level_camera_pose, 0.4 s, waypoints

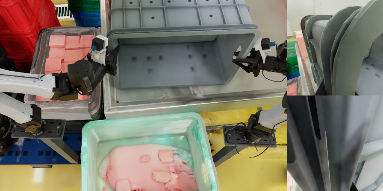R 372 761 552, -93 15 33, 33 2 94, 33. L -94 680 533, 44 1 90, 90 -1 -44, 26. Camera 938, 1 89 45, 100 -2 0
R593690388407515533533502594033 L477670383544501590590499456026

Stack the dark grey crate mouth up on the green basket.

R593686387407512535535501594000 L477666382546500589589499454000
